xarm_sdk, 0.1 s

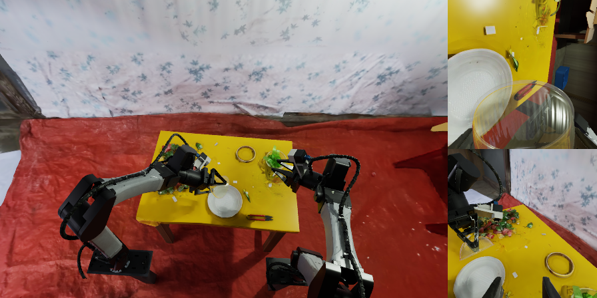R 282 -215 243, 51 83 -22, 85 -52 1, 36. L 259 -14 112, 4 -81 -58, 2 -58 81, 81. Camera -141 -45 967, 55 1 -83, 5 -100 2
right.set_servo_cartesian([282.0, -215.3, 243.2, 177.8, -77.4, 60.7])
right.set_gripper_position(326)
left.set_servo_cartesian([258.9, -14.3, 111.8, 125.7, -0.2, 2.5])
left.set_gripper_position(743)

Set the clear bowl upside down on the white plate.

right.set_servo_cartesian([266.8, -232.7, 231.3, 207.9, -67.4, 28.3])
right.set_gripper_position(327)
left.set_servo_cartesian([260.5, -21.1, 114.7, 132.6, -3.0, 1.3])
left.set_gripper_position(709)
